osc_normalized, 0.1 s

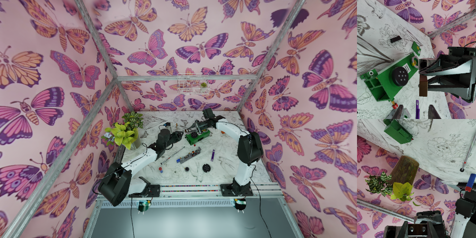R 361 -4 194, -3 87 -50, -87 -27 -41, 21. L 325 57 208, 66 -67 -34, -20 -59 78, 27. Camera -114 77 889, 65 0 -76, -1 -100 0

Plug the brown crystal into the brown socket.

[0.000, 0.003, -0.003, 0.000, 0.000, 0.000, 1.00, 0.000, 0.000, 0.000, 0.000, 0.000, 0.000, 0.41]
